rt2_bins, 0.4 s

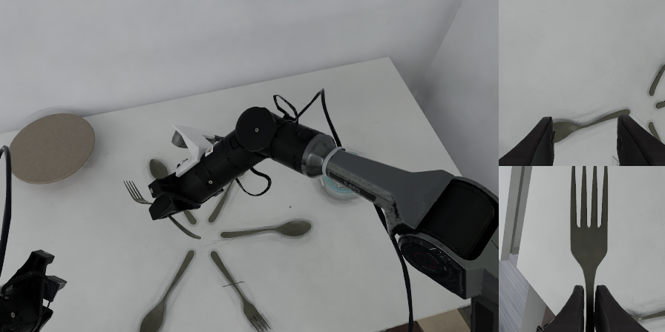R 330 107 165, -3 77 -64, 26 -62 -74, 5. L 222 264 198, 44 -16 -88, 68 -58 44, 35. Camera 13 44 770, 51 -13 -85, -25 -97 0

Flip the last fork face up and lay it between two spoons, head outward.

0 134 142 109 108 87 168 255 127 159 98 177 158 118 153
